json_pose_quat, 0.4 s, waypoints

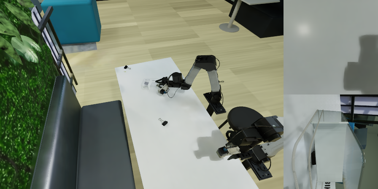R 403 -486 56, 80 -53 -27, 24 -14 96, 41. L 262 226 204, 30 2 -95, 7 -100 0, 26. Camera 727 422 979, -14 -66 -74, -98 22 -1
{"right": {"position": [0.403, -0.486, 0.056], "rotation": [0.533, 0.701, 0.381, 0.281], "gripper": 0.041}, "left": {"position": [0.262, 0.226, 0.204], "rotation": [0.007, -0.988, -0.033, -0.151], "gripper": 0.026}}

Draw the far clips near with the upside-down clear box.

{"right": {"position": [0.331, -0.421, 0.054], "rotation": [0.513, 0.701, 0.405, 0.287], "gripper": 0.000}}
